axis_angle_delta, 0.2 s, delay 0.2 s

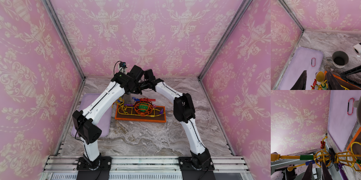R 418 109 203, -26 95 -19, -6 -21 -98, 17. L 394 164 326, 70 44 -57, 32 -90 -31, 36. Camera -120 58 882, 63 0 -78, 0 -100 0

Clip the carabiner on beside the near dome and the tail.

right position: 1.6 -2.4 6.7; rotation: -0.02 -0.92 -0.39 37.8; gripper: 2.0
left position: 1.7 8.1 1.5; rotation: -0.79 -0.12 0.61 21.0; gripper: 3.6
